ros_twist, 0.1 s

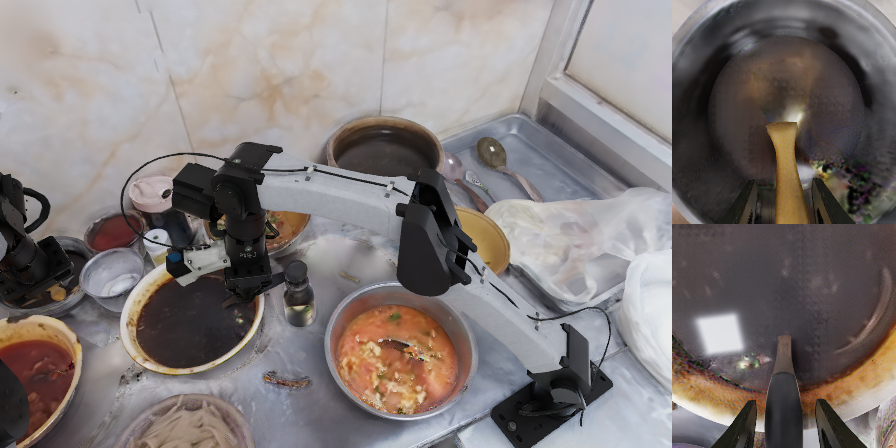R 376 -2 83, 3 15 -99, 97 -25 -1, 43. L 556 282 61, 31 3 -95, 21 -98 4, 40. Camera -74 84 710, 58 -34 -74, -50 -87 0

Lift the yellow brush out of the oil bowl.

right_twist: {linear: {x: -0.005, y: 0.000, z: -0.037}, angular: {x: -0.03, y: 0.03, z: -0.01}}
right_gripper: {position: 0.044}
left_twist: {linear: {x: 0.009, y: 0.001, z: -0.041}, angular: {x: 0.01, y: 0.04, z: 0.01}}
left_gripper: {position: 0.041}
